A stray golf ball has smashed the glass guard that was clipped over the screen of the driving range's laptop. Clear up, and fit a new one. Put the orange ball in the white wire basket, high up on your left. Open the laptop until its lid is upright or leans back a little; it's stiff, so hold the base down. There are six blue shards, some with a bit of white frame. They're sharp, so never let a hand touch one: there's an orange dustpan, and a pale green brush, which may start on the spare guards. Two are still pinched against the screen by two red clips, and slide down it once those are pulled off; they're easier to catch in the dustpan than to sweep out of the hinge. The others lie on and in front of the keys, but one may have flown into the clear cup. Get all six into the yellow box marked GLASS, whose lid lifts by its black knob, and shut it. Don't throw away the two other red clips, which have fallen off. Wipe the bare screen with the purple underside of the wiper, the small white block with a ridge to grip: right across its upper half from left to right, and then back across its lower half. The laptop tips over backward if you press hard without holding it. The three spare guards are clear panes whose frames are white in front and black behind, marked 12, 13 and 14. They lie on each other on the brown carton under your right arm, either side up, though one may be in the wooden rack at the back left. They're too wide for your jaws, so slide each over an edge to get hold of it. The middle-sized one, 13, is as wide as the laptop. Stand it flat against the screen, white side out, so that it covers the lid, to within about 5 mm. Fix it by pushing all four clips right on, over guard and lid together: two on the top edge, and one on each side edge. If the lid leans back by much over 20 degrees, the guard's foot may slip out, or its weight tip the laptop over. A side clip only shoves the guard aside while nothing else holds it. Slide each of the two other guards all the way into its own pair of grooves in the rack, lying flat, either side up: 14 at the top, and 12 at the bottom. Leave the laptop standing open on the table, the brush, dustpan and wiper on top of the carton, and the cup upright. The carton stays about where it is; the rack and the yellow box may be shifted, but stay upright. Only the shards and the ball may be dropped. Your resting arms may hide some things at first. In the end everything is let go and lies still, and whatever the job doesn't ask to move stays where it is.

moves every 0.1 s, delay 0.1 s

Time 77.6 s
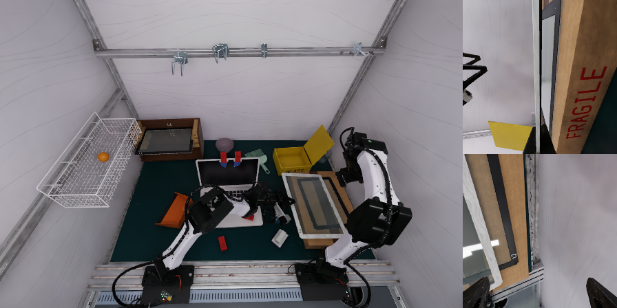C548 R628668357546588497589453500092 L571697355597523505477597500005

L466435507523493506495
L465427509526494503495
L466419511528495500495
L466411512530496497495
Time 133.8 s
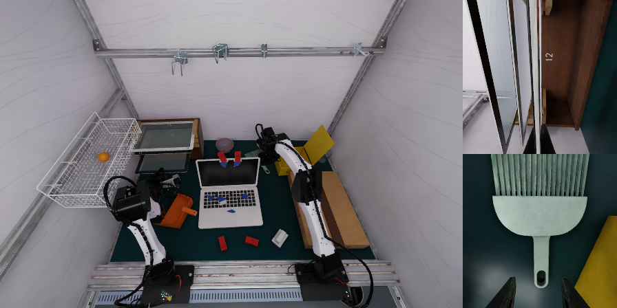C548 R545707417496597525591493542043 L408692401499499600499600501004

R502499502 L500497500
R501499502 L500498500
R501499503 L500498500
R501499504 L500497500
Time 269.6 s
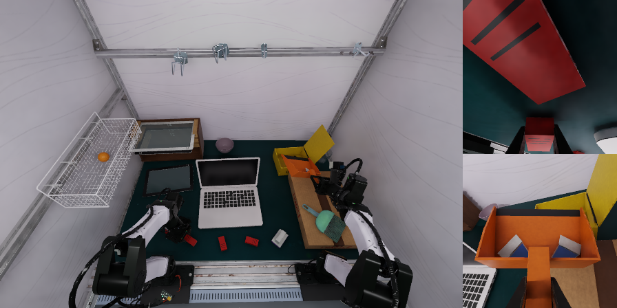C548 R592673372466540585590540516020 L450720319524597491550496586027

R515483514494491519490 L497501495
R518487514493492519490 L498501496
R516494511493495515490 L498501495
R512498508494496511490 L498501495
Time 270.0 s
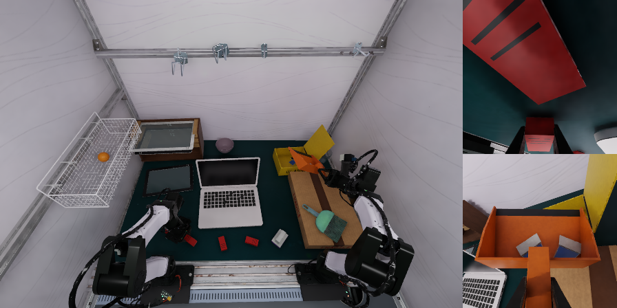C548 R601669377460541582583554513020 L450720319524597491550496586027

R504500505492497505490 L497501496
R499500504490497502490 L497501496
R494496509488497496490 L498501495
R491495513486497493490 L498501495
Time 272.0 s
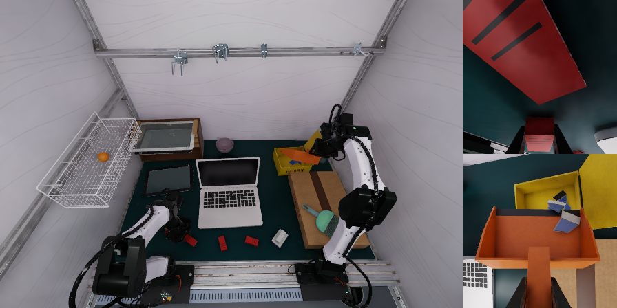C548 R591659395480588542597523498020 L450720319524597491550496586027

R495510502489496497490 L498501496
R495512499488497498490 L498501496
R495513501490497499490 L498501496
R494514503491498499490 L497501496
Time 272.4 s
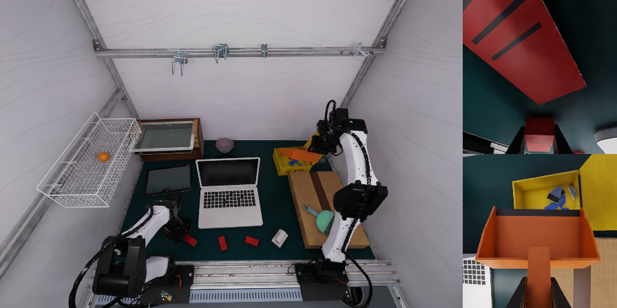C548 R590659397483591537598519499020 L450720319524597491550496586027

R494514505493498500490 L497501496
R494513507494498500490 L498501496
R495513505495498501490 L498501496
R497512503495499502490 L498501496
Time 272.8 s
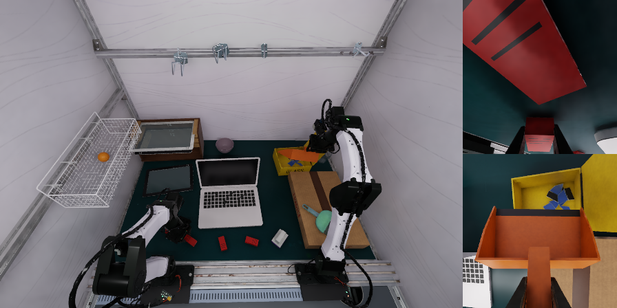C548 R589659399484593534599517499020 L450720319524597491550496586027

R497512501496499502490 L497501496
R497511502496499502490 L497501496
R498511503496499502490 L498501496
R498511503496499502490 L498501496
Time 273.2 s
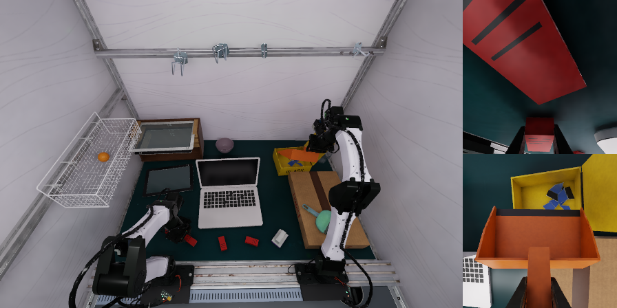C548 R589660398484593533599517499020 L450720319524597491550496586027

R497510503497499502490 L498501496
R497507501498499502490 L498501496
R497502500 L498501496
R498501499 L498501496
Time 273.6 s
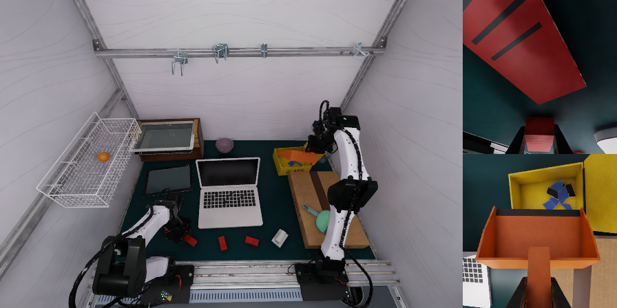C548 R588662399484594531598518499020 L450720319524597491550496586027

R498501499 L497501496
L497501496
L498501496
L498501496
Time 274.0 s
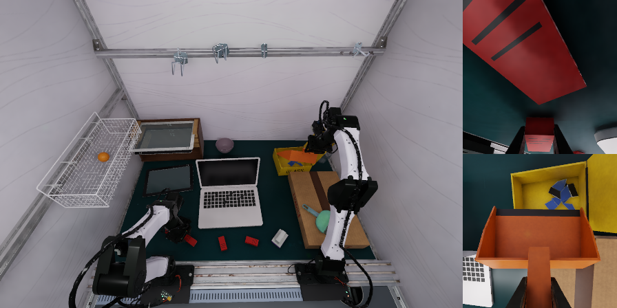C548 R588662399482594530598519499020 L450720319524597491550496586027

L498501496
L498501496
R501498501 L498501496
R501498501 L498501496
R501498501 L497501496
R501498501 L497501496
R501498501 L498501496
R500498501 L498501496
R501498501 L498501496
R501498501 L498501496
R501498501 L498501496
R500498502505500500490 L497501496498500501522
R500499504510500499490 L497501496498500501522
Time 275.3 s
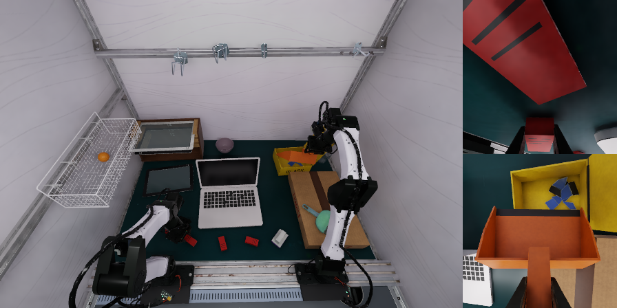C548 R588663399482594530598519500020 L449720319524597490550496586028

R499498499512499499490 L498498494497501501519
R499488497515499498490 L499492496497502500500
R498481496517499498490 L498484497498503500500
R497481493517499498490 L497477499498503500500
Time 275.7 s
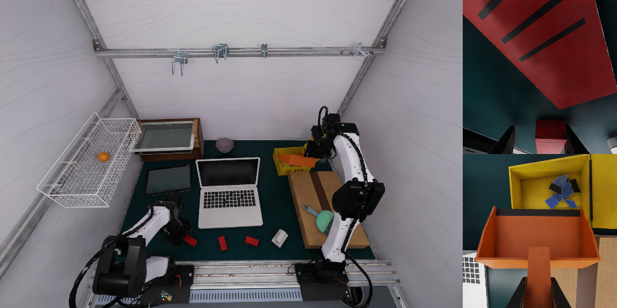C548 R587666396483592536598518501020 L448720315521597485551502586047

R496486489517498498490 L496468517506505500500
R496488488517498498490 L495463533514507499500
R496489485517498497490 L497468551523514499489
R496488484517499497490 L500477561527520498489
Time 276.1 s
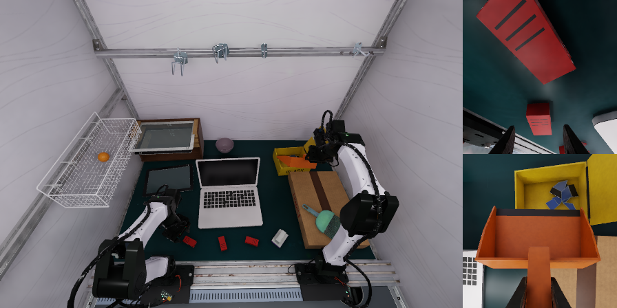C548 R587665388484587546599516504020 L447712322520598493556494583043

R495491477515500496490 L503485566529526499484
R494494471513502496490 L504488572532529500489
R488498462511501494490 L505487577534530502484
R483501457509500494490 L505484580536531503489
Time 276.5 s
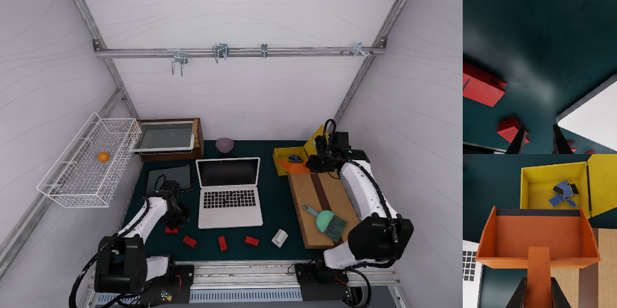C548 R584666376485583554599513507020 L447712337521597509574478564022

R478503453507497494490 L505482583537531505486
R476506451505496494490 L506480584538531506491
R472505457506493495490 L506478585538530508493
R469505463507491496490 L506476585539530509500
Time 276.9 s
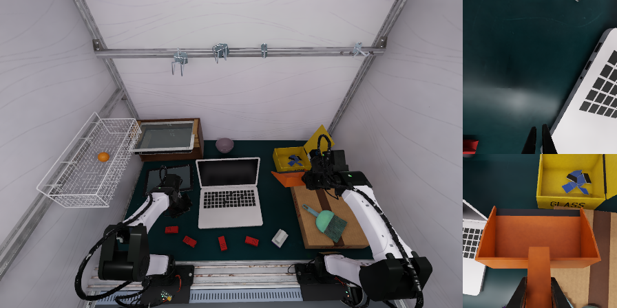C548 R573667359484581557598507518020 L447712354522594528589469534004

R463506469507489498490 L506474586540529511496
R459509473507487499490 L506472586540529512500
R452509479507485501490 L506474582538526512500
R448509484508485502490 L506475578535524512500
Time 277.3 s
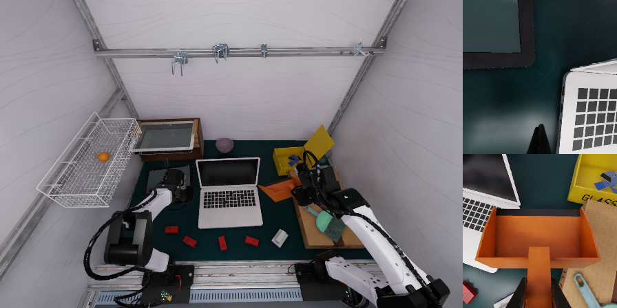C548 R559671346473579555592505539020 L448713372523586545596474502000

R444506489509485503490 L505485563528517509500
R442503491510485504490 L505493550522512506500
R440502493510487505490 L506500537516508502500
R439504495510487505490 L506506529511505499500
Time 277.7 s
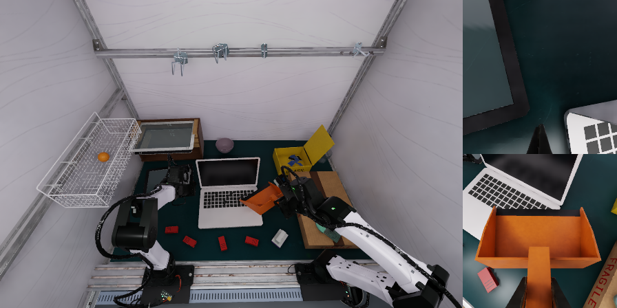C548 R540674338459576550580503560020 L448716383522581553597482486000

R442508493508489503490 L506501523509503498500
R446509491507490502490 L506495519508503498500
R459505494506493502490 L506487518509503498500
R471502498505496502490 L506485518509503498500
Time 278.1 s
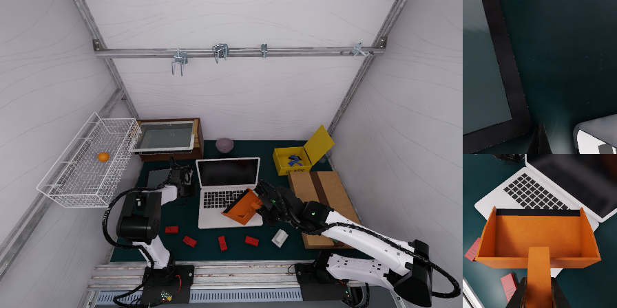C548 R523679331450575543567501575020 L448720384522582553597482486000

R485498505505501502490 L506486517509503498500
R492496507505503502490 L506486517509503498500
R495494508504504502490 L505487515508503498500
R496494509504504503490 L504490512506502498500
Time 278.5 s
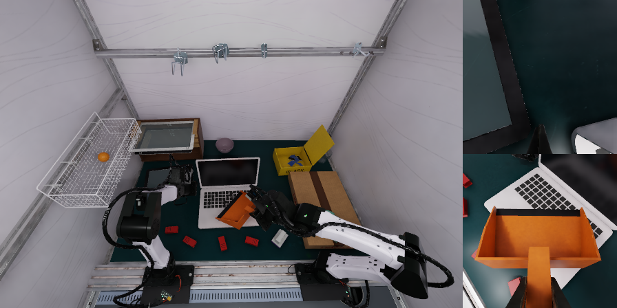C548 R521680330450575543565500576020 L448719387524579557597482484000

R496494508504503503490 L503493508504501499500
R496494508504503503490 L502495506
R497495507503503502490 L501497504
R498498504502502501490 L500498502
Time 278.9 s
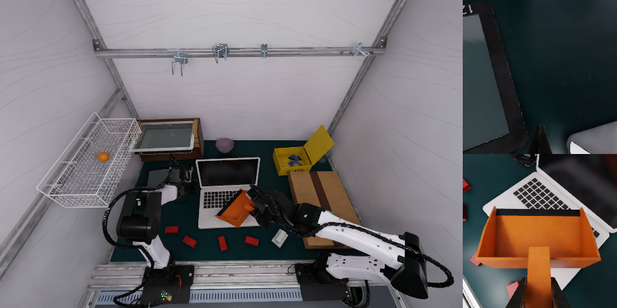C548 R520679332449573546566499575020 L449717389525577559597482482000

R499500502
hold
hold
hold
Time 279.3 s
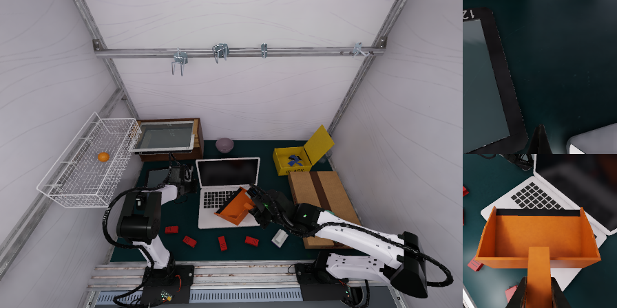C548 R519679333449572547567499574020 L449717389525576559597482482000

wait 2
L498507498
L497514498498500500500
L497518494496500500500
L498519489495500500500
L498515489495500500500
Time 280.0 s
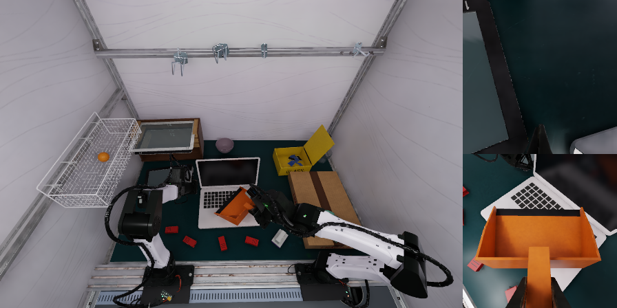C548 R519679333449572547567499574020 L449720389525578557597482483000

L497514488495500500500
L497515487495500501500
L497516486494500501500
L497517485494500501500
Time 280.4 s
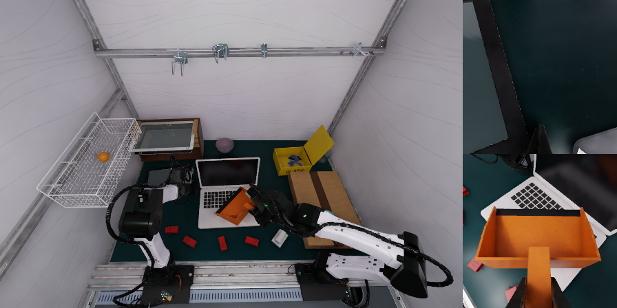C548 R519679333449572547567499574020 L449721388525579557597482483000

L497518483493500501500
L497521482492499501500
L496523480491499501500
L494525479490499502500
L492527478490499503500
L488528477489498503500
L485528476489497504500
L486528475489498504500
L486527474489499503500
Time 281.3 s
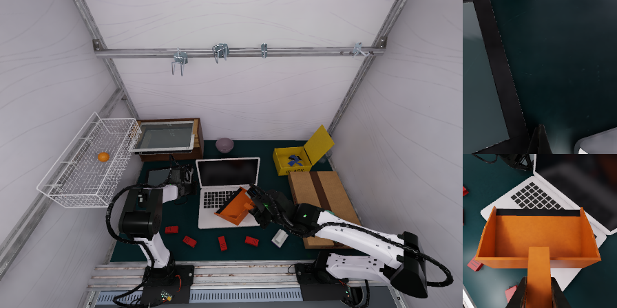C548 R519679333449572547567499574020 L448721388526578557597481483000

L480526473489499503500
L475526472489498503500
L472526470489498503500
L470525470488498504500
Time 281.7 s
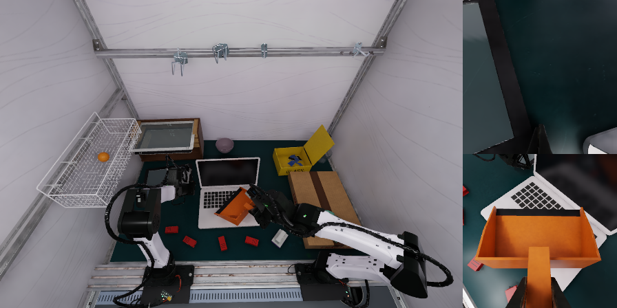C548 R519679333449572547567499574020 L445721388527577558596480482000

L470525469488498504500
L469524468488498504500
L469522470489497504500
L467519473490496504500
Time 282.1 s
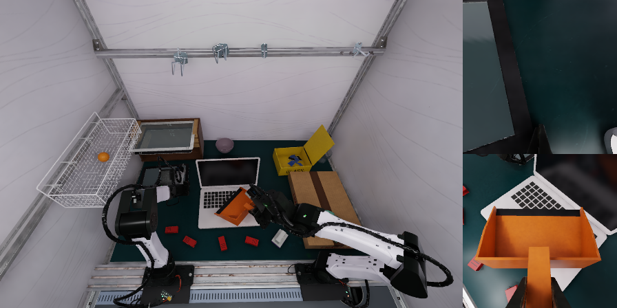C548 R519679332449572547567499574020 L437721388527577559596480482000

L480513480493497503500
L492506487495499502500
L501502491497500501500
L504499493498500501500
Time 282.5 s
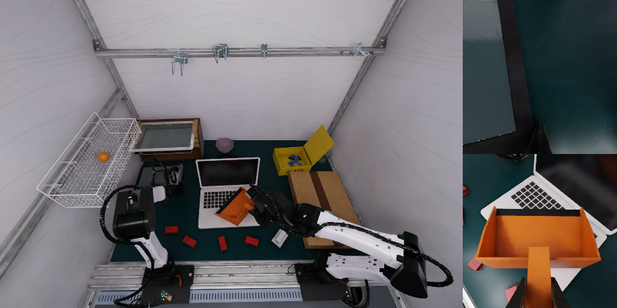C548 R519679332449572547567499574020 L433721387526577559597480484000

L506497492498501500500
L507496491497501500500
L507493490497501500500
L507491490496502500500
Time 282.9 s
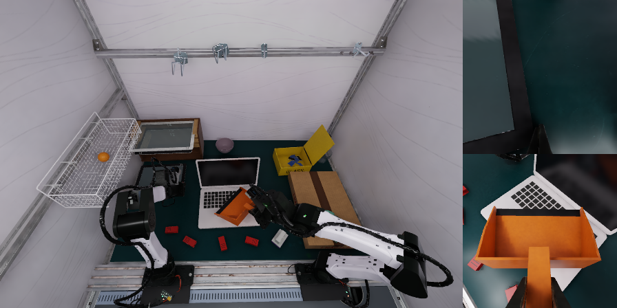C548 R519679332449572547567499574020 L434721386526577558597480483000

L502480495499501501500
L498471500503500502500
L498473501504500502500
L499482500503500502500
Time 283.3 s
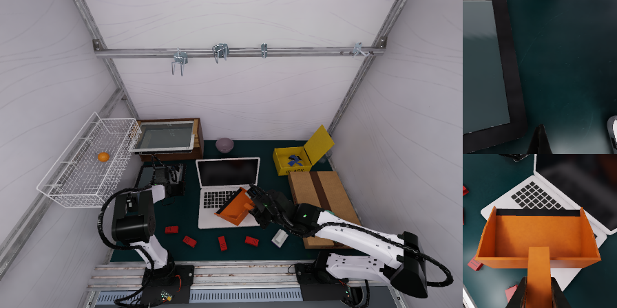C548 R519679332449572547567499574020 L435716386526577558597480483000

L499492497
L499497496
L500496497
L500496497
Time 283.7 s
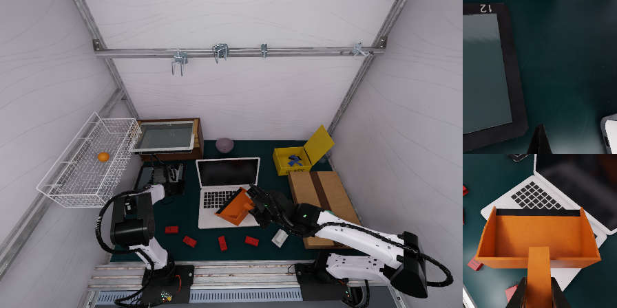C548 R519679332449572547567499574020 L434715386526577558597481483000

L500495498
L500496499
L500498499
hold
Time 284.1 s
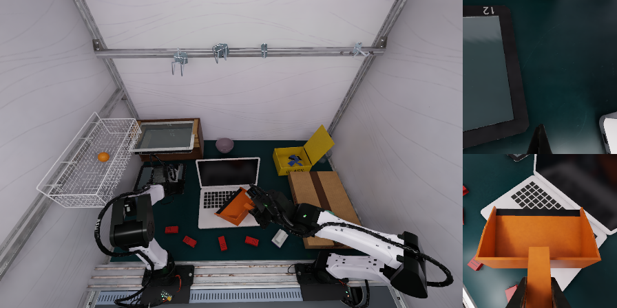C548 R519679332449572547567499574020 L434713386525577559597482483000

hold
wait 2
R490493505501501503490 L490501504502495503500
R481486510502503505490 L479502509505489506500
R462488512502502505490 L464498517509482509500
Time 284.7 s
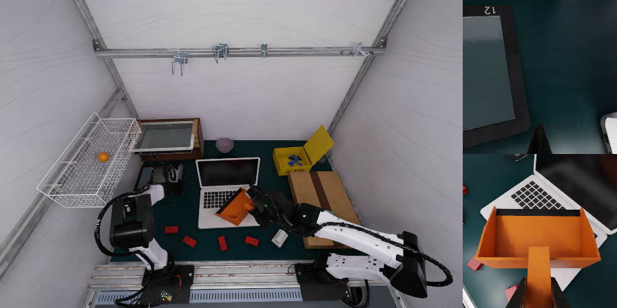C548 R519681333451574546567499574020 L433714387522577560598485485000

R446486514502502506490 L452495522512477510500
R434487516503503507490 L441492526515471510500
R431490517502505506490 L430492527517467511500
R433493517502507505490 L426493528518464510500
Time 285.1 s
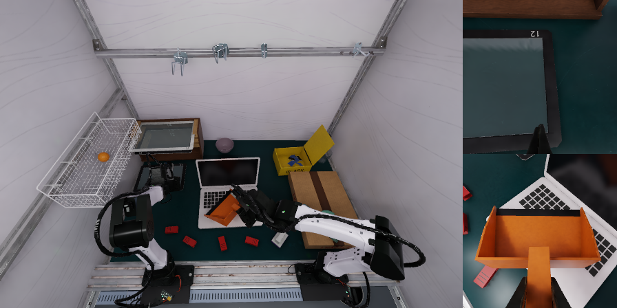C548 R502684335451576544566499575020 L419710393499570572600496505000

R436495517501508503490 L425493528519463510500
R438497517501508502490 L426494526520464508500
R439499517501508501490 L426492526521465508500
R441503515501507500490 L433495526520469506500
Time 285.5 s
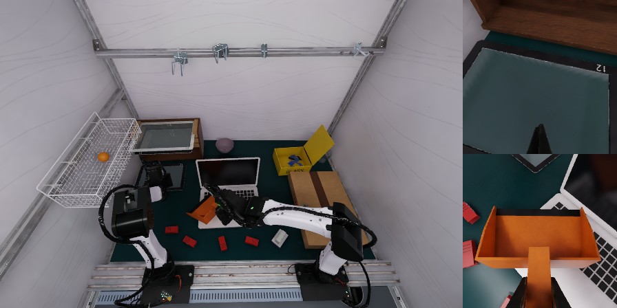C548 R480686339453576545569500572020 L400712399470559575593503536000

R444507513501507499490 L440498524518473505500
R453506516501506499490 L456503521513481503500
R461504521501506498490 L468508518509488502500
R467502525502504499490 L477512515506493500500
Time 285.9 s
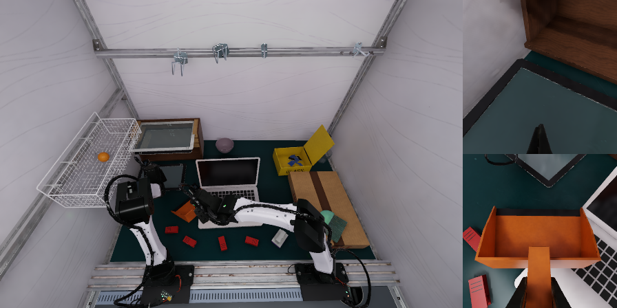C548 R462691342455577545571500571020 L387714406453549573585502553000

R467501526502503500490 L482517513503496499500
R471504522503503501490 L486514508502497499500
R474507519503502502490 L490510505502497499500
R488512513502503500490 L493506503503498499500
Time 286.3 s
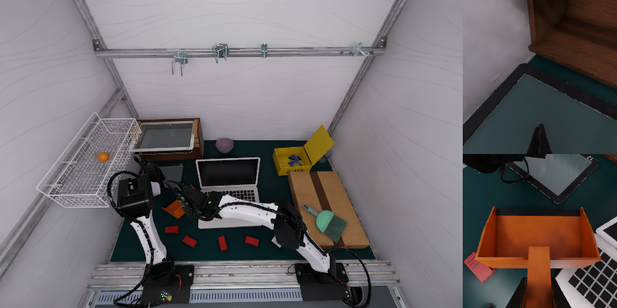C548 R450693347454576546571501570020 L384717408452549572584502555000

R497515508501503499490 L493504503503498499500
R501507507502503499490 L493505503503498499500
R501501507502503500490 L493505503502498499500
R501501508502503500490 L495505502
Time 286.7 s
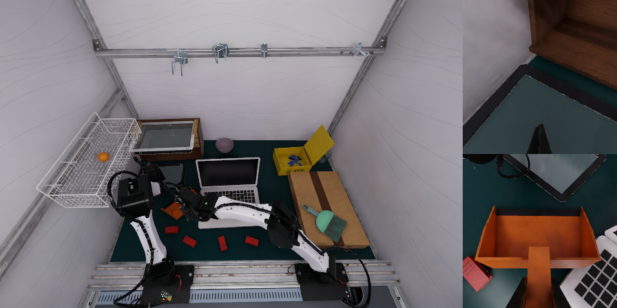C548 R449697347455577545571500570020 L383717409451548573583501555000

R501501508502503500490 L497503501
R501500508502503500490
R501501508502503500490
R500500506502503501490
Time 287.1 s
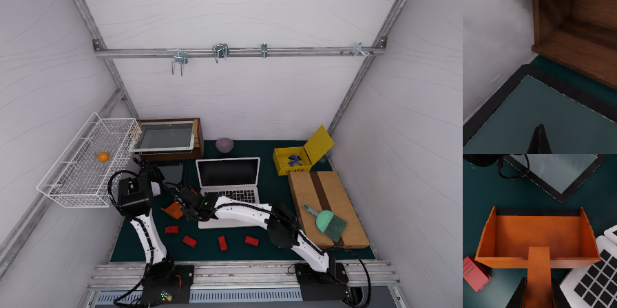C548 R449697347456577546572499570020 L383718409451548573583500556000

R499500505
R499498504
R499498503
R500499502
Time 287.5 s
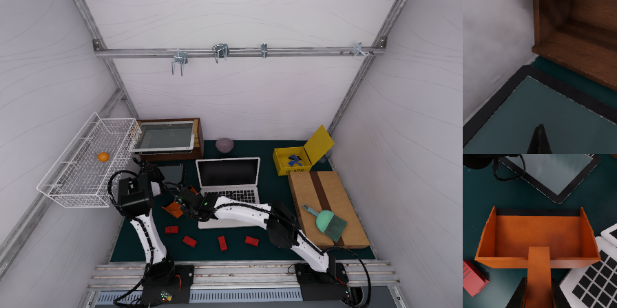C548 R449697348456576548573499568020 L382718409451548573583500556000

hold
hold
hold
hold
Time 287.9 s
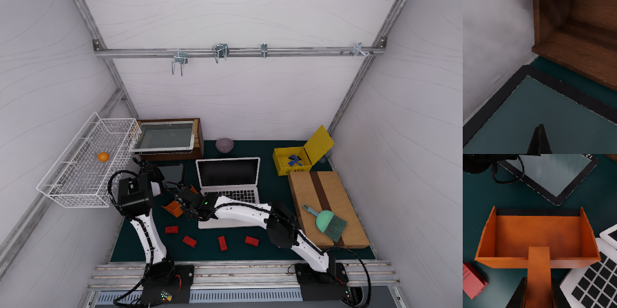C548 R449697349456576548573499568020 L382718409451548573583500556000

hold
R500503500 L500504498
R499506502501500500490 L500508496
R499510502 L501514493498500500500
R500513501500500498490 L501518491496500500500
R501512501 L503521488494500499500
R501508501 L504525485491500498500
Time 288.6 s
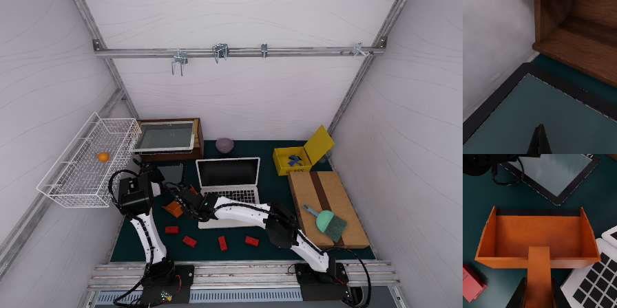C548 R448699349456575549573499568020 L382720409451548573583500556000

R502504500 L505529482489500497500
R502504500 L505533480487500497500
R502504500 L506537478486499496500
R502504500 L507541475484499496500
R502504500 L507544474483499495500
R502504500 L508548473481499495500
R502504500 L508551472480499495500
R501504500 L508553471479499494500
R501504500 L508552471479499494500
R501504500 L509555470478500494500
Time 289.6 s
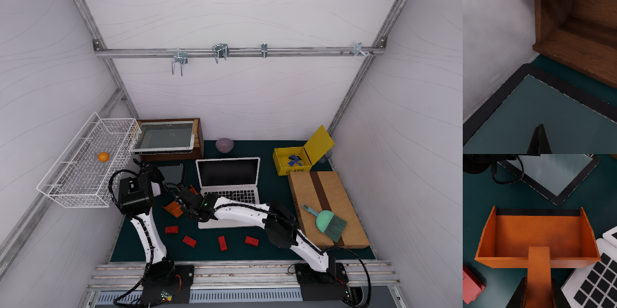C548 R448699350456575549573499568020 L382720409450548572582500557000

R502503499 L510558469477500493500
R502503499 L510558468477500493500
R502503499 L511560468477500493500
R502503499 L512563467477501493500
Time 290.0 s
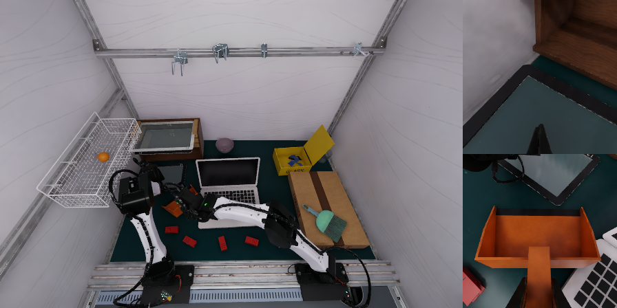C548 R448699350456575549574499568020 L381720410450548572582500557000

R502503499 L512563466477501493500
R503503499 L512563466477501493500
R503503499 L512563465476500492500
R502503499 L512563465476500492500
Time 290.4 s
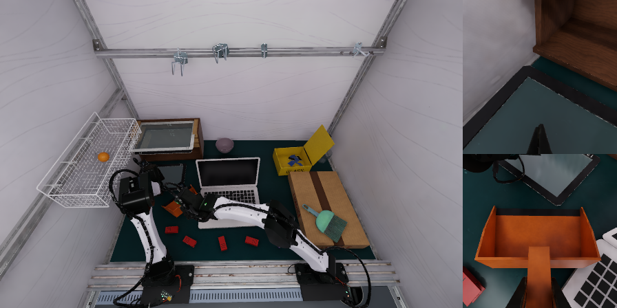C548 R448699350456575549574499568020 L381720410450547572582500557000

R502503499 L512562465476500492500
R502503499 L513563464476501492500
R502503499 L513562464476501492500
R502503499 L513563464476501493500
R502503499 L512563464476500493500
R502503499 L512562464476500492500
R502502499 L513563464476501492500
R502503499 L513562464476501492500
R502502499 L513563464476501492500
R502502499 L513562464476500493500
R502502499 L513562464476500493500
R501502499 L513563464476500492500
R501502499 L513563464476501492500
R501502499 L513563464476501492500
R501502499 L513563464476501492500
R501502499 L513562464476501492500
R501502499 L513562464476500492500
L512562464476500493500
L512562464476500493500
L513563464476501492500
L513563464476501492500
R499500500 L513563464476501492500
R497498502500499500490 L513562464476501492500
R495497503499498501490 L513562464476500492500
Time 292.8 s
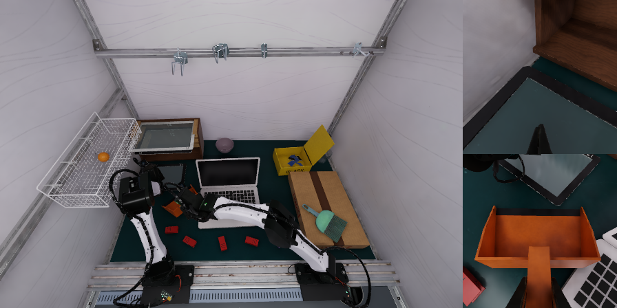C548 R448699350456575549573499568020 L381720410449547572582500557000

R492496505 L513562464476500493500
R490496506501498502490 L513563464476500493500
R489497507501498503490 L513563464476501492500
R489497507502499504490 L513563464476501492500
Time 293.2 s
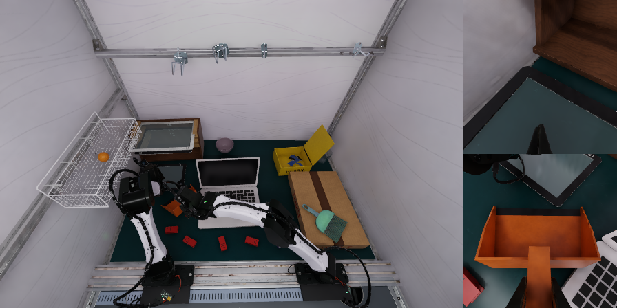C548 R448699351456576548573499569020 L381720410449547572582500557000

R488497509502499505490 L513562464476501492500
R489498510502498505490 L513562464476501492500
R489497511502498505490 L513562464476500492500
R489498512503499505490 L513563464476500493500
